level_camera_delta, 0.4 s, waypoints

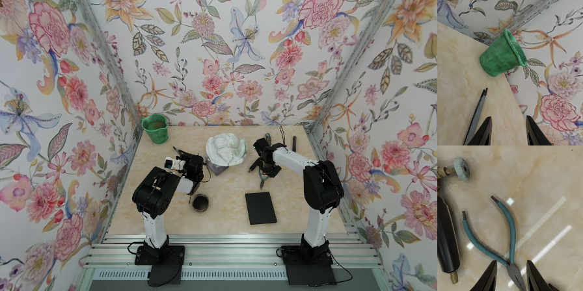R 265 837 509, 23 95 21, 67 0 -74, 31. L -205 762 569, -59 12 80, 39 -82 41, 34. Camera 901, 0 77 64, 100 0 0

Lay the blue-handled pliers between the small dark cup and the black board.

R499500499498500499499 L437497582497497507500
